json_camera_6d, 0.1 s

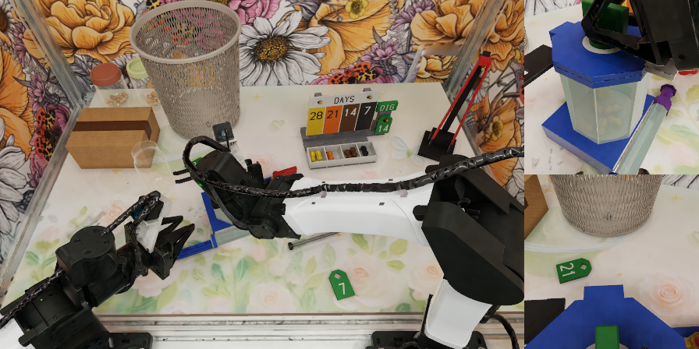R -66 -10 698, -24 -37 90, 95 -26 15, 35. L -150 97 656, 60 -41 69, 78 48 -39, 31. Camera 721, -3 -60 -80
{"right": {"position": [-0.066, -0.010, 0.698], "rotation": [-0.174, -0.894, -0.412, 0.954, -0.257, 0.154], "gripper": 0.035}, "left": {"position": [-0.150, 0.097, 0.656], "rotation": [0.171, -0.772, -0.612, 0.785, 0.483, -0.389], "gripper": 0.031}}

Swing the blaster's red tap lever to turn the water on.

{"right": {"position": [-0.062, -0.006, 0.687], "rotation": [-0.202, -0.896, -0.396, 0.949, -0.278, 0.146], "gripper": 0.035}, "left": {"position": [-0.150, 0.097, 0.655], "rotation": [0.170, -0.771, -0.614, 0.784, 0.483, -0.390], "gripper": 0.030}}
